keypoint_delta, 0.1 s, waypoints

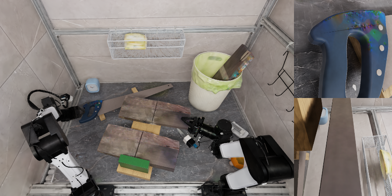R 171 691 429, -87 -1 50, 2 -100 2, 19. L -419 780 543, 31 73 61, 92 -40 2, 53. Camera 876, -1 77 64, 100 2 0

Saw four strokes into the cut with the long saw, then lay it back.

R500500500498478497497516496 L500501500495501501503498501
